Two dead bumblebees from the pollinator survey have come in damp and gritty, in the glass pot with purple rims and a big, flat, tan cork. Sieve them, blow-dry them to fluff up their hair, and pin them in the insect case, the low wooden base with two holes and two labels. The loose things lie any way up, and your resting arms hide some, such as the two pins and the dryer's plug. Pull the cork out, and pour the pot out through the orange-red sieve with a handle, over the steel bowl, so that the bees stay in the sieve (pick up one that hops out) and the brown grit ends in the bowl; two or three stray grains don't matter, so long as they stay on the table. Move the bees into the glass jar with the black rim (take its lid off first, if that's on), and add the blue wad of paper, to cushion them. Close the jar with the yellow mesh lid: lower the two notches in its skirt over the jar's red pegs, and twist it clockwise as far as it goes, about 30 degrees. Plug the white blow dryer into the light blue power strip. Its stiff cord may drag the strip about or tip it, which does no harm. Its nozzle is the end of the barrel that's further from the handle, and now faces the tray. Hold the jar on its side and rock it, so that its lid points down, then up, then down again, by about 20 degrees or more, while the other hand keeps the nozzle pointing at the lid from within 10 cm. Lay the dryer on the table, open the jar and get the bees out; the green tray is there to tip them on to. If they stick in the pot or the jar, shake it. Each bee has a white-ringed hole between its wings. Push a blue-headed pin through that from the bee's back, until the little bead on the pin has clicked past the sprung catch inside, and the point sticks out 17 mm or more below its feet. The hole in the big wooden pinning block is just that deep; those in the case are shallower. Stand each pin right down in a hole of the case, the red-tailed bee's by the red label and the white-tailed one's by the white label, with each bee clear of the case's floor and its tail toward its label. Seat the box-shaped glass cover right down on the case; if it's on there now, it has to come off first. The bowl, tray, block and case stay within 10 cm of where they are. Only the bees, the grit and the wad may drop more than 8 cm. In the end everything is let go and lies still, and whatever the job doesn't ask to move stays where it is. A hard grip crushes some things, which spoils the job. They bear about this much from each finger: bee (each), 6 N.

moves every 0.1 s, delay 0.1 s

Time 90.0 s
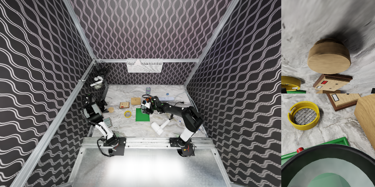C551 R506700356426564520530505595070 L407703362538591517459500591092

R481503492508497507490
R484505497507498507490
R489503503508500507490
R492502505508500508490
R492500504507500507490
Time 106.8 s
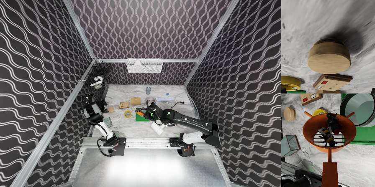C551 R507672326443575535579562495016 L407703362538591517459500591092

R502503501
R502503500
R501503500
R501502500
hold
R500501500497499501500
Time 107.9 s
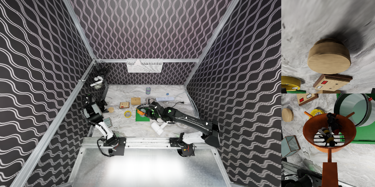C551 R510673329442576530577563489016 L407703362538591517459500591092

R500493502487497509500
R498492501487496509500
R498492502486496509500
R498492503487496509500
R497492504487496509500
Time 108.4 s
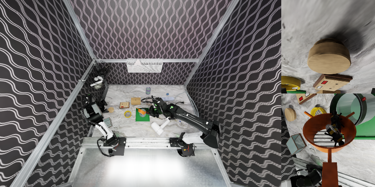C551 R513673332436574520571567478016 L407703362538591517459500591092

R497492504487496509500
R497492505487495510500
R497492505487495510500
R497493505487495510500
R497493505487495510500
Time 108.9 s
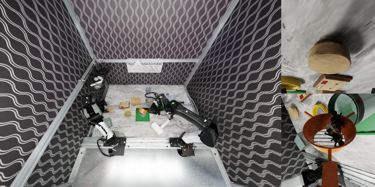C551 R516672337430571510565569467016 L407703362538591517459500591092

R497492505487495510500
R498492506487495510500
R498493506487495510500
R499493506487495511500
R499494506487495511500
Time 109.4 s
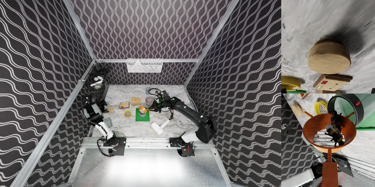C551 R518672341424565500559569457016 L407703362538591517459500591092

R499494506486495511500
R499494506486495511500
R499494505486495511500
R500494505486496511500
R500495505486496511500
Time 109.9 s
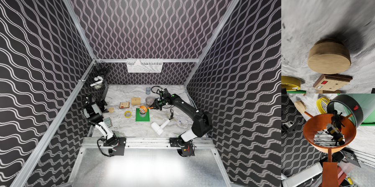C551 R520673346418557491553567448016 L407703362538591517459500591092

R501495506486496511500
R500496505486496511500
R499496502489496509500
R498495501490497509500
R498495501491497508500
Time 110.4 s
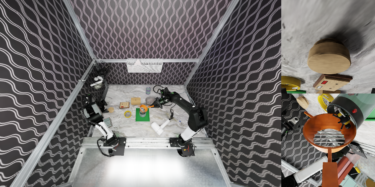C551 R522674349414549484548564440016 L407703362538591517459500591092

R499496504491497508500
R499497506491497507500
R498497505492498507500
R497496501493498506500
R497494498494498506500
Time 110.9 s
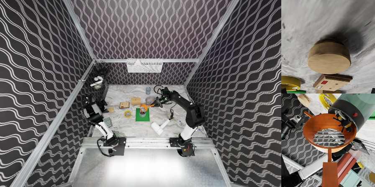C551 R523675352413545481546563437016 L407703362538591517459500591092

R496494498495498505500
R496495499495498505500
R496495500495499505500
R497496499496499504500
R498497499497499503500
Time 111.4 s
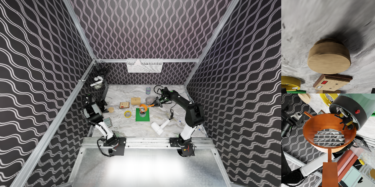C551 R523674352411541479544562436016 L407703362538591517459500591092

R499497499
hold
hold
hold
hold
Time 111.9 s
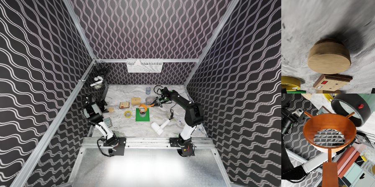C551 R522674352411539477544562435016 L407703362538591517459500591092

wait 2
R501494499502501500500
R502487497
R501478497504500499500
R499470497505500498500
R494471492512500494500
R491479485518500490500
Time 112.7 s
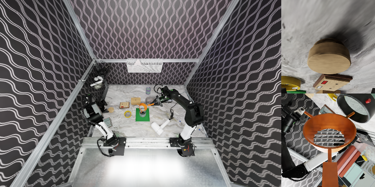C551 R522669352411539478543564436016 L407703362538591517459500591092

R489484478522501486500
R488487477524502484500
R489495480524504483500
R491500485524505483500
R492505488525506483500
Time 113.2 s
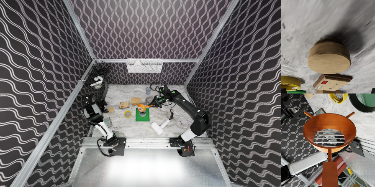C551 R517661342418556487555570455016 L407703362538591517459500591092

R493506490526507484500
R493505490528507485500
R494503491529508486500
R496501498530509486500
R498500504530510486500
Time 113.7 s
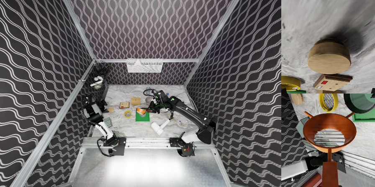C551 R511664331432573505571567478016 L407703362538591517459500591092

R504501518529511486500
R510501528529512486500
R514502537530512485500
R514503540530511485500
R512506541530510484500
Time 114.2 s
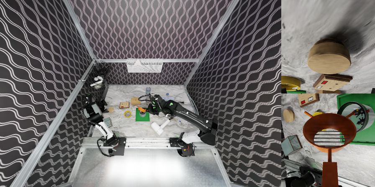C551 R513666335445579528580559490016 L407703362538591517459500591092

R512511543530510484500
R513515545529510483500
R515516546529510483500
R514514547530510484500
R514513547531509484500
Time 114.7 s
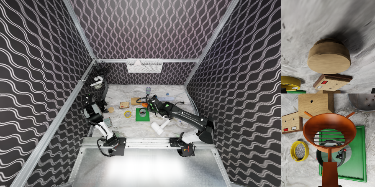C551 R517673347465578552591542499016 L407703362538591517459500591092

R514513547531509484500
R514512546532510485500
R513510544532510486500
R513508542533510486500
R513508539533510487500
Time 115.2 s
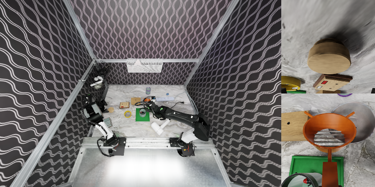C551 R521686359483567572598519505016 L407703362538591517459500591092

R514508536533510487500
R514513529530510490500
R513514522526510494500
R511505516522509498500
R508501512517508502500
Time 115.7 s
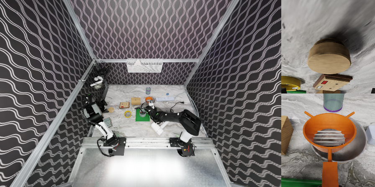C551 R525701367496550586600498505016 L407703362538591517459500591092

R506498509515507504500
R507502506512507505500
R509505504509507503500
R509504503508507503500
R508500503508507504500
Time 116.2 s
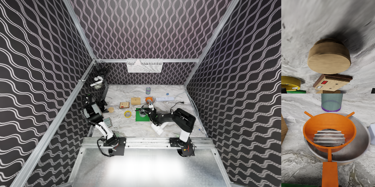C551 R525707368497544590600497504016 L407703362538591517459500591092

R509499502508507503500
R509501501507506503500
R510502500506506502500
R510504499505506501500
R510504499504505500500
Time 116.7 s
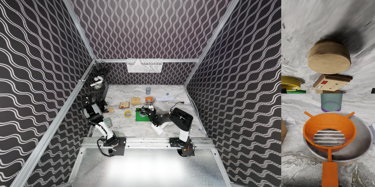C551 R525708369497541591600500503016 L407703362538591517459500591092

R511503499504505500500
R511502498503505500500
R511502498503505500500
R511502498503505499500
R511502498503505499500
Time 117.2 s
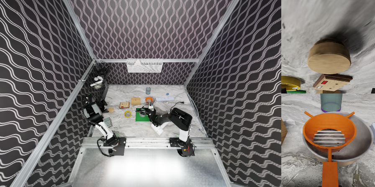C551 R525709369497539592600501503016 L407703362538591517459500591092

R509501498502505499500
R507500499501504499500
R504500499
R503500500
hold
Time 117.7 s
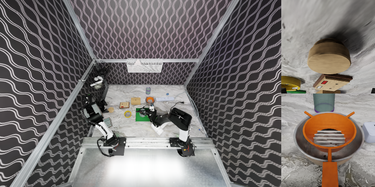C551 R528709369502538593600500498016 L407703362538591517459500591092

hold
hold
R499499500500499501530
R499499500500499501530
R498499500500499501519
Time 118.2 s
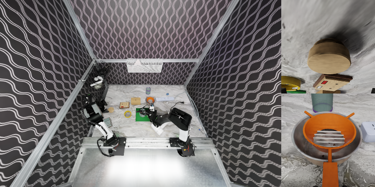C551 R528710369502538593600499498044 L407703362538591517459500591092

R497498500
R497498500
R498498500
R499495486
R501492471
R502489464
R508480478497501502500
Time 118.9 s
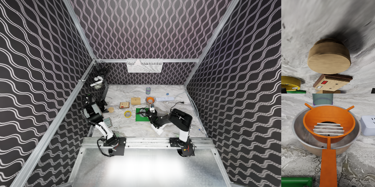C551 R528711364501539592600498500045 L407703362538591517459500591092

R517477496493503502500
R527481514489503500500
R530486524486502500500
R527490528484499499500
R524492527484496499506
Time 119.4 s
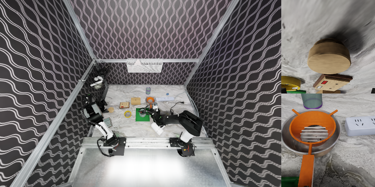C551 R537704365504548588600501495045 L407703362538591517459500591092

R522492526485494499506
R522491526486494500500
R513491518489494500500
R513490518490494501500
R516490521490494501500
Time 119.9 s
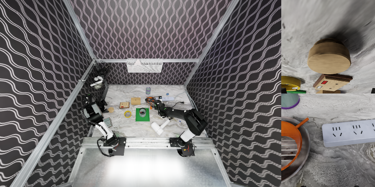C551 R549703376506563578600499493050 L407703362538591517459500591092

R521490527490494501500
R517491522492495500500
R515497520491494500500
R517502520488494499500
R522501526487494499500
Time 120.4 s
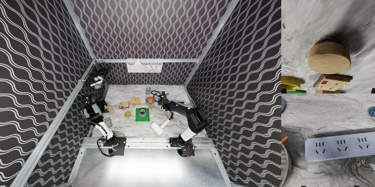C551 R559700385504570571600500494050 L407703362538591517459500591092

R520499521490496500500
R518499520490495500505
R517501520489494500505
R521501528488494500500
R519501522490496500500
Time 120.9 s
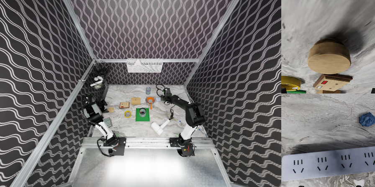C551 R569700396503578562600500495055 L407703362538591517459500591092

R520502520488496500500
R519504520486495500500
R521503526486495501500
R520505518487496501500
R518507511487496501500
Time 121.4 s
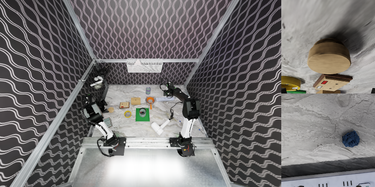C551 R579700409503585553600499495055 L407703362538591517459500591092

R513508507487496501500
R510507509488496501500
R509507507490496501500
R508507503490497501500
R506505501492497501500
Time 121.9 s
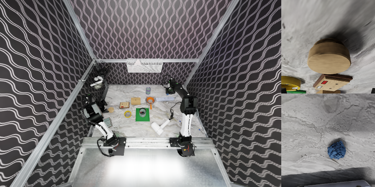C551 R586701415503590543600498496055 L407703362538591517459500591092

R505504502493497501500
R504504502494497501500
R505504503494498501500
R505505502494498501500
R504504501495498502500
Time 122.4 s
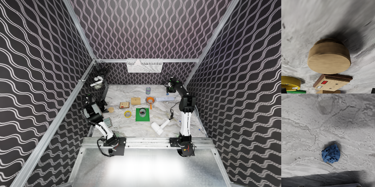C551 R588702418503592538600498497055 L407703362538591517459500591092

R502504498495498502500
R500503497496498502500
R498502498497498501500
R498502498498498501500
R498502499
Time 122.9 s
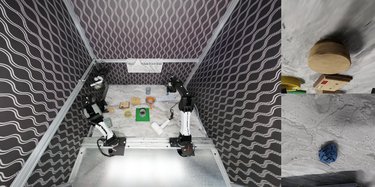C551 R590702418503594535600498497055 L407703362538591517459500591092

R499503499
R499502500
hold
hold
hold
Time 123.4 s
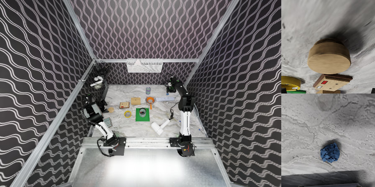C551 R589703418501594534600499499055 L407703362538591517459500591092

hold
R502512507
R502523512
R502528515
R502529513
R501521511
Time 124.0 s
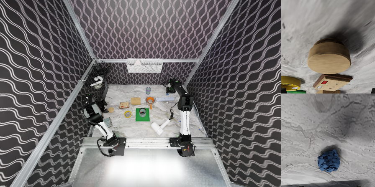C551 R590710420501595532600499498055 L407703362538591517459500591092

R500513511504500501500
R500510509504500501500
R500513506
R500516503
R500517502
